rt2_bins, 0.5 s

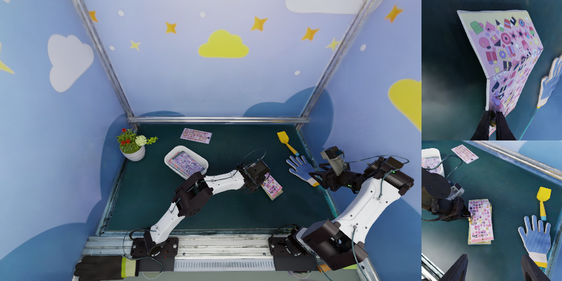R 212 -359 304, 67 39 -63, 53 -84 5, 60. L 290 -196 55, 34 -47 -81, 48 -66 58, 8. Camera -123 65 893, 64 -1 -77, 0 -100 1

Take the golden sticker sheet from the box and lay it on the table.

0 128 129 128 128 127 128 91 133 123 128 126 126 128 250
